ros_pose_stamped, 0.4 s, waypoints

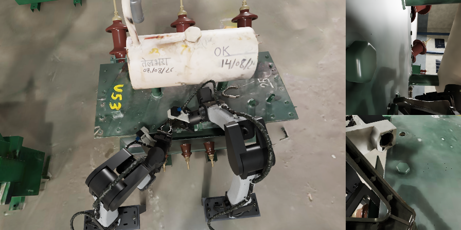R 341 -32 14, -2 88 -48, 100 -1 -7, 16. L 331 -20 18, 90 -39 -19, 17 -8 98, 76. Camera 58 -22 803, 38 -2 -92, -10 -100 -1
right_pose: {position: {x: 0.3408, y: -0.0319, z: 0.0137}, orientation: {x: -0.624, y: -0.592, z: -0.342, w: 0.378}}
right_gripper: {position: 0.0159}
left_pose: {position: {x: 0.3313, y: -0.0196, z: 0.0181}, orientation: {x: 0.644, y: 0.421, z: 0.352, w: 0.532}}
left_gripper: {position: 0.0762}

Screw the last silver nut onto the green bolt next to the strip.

right_pose: {position: {x: 0.3345, y: -0.0353, z: -0.0023}, orientation: {x: -0.639, y: -0.582, z: -0.316, w: 0.391}}
right_gripper: {position: 0.0000}
left_pose: {position: {x: 0.3371, y: -0.0222, z: 0.0301}, orientation: {x: 0.623, y: 0.420, z: 0.356, w: 0.555}}
left_gripper: {position: 0.0759}
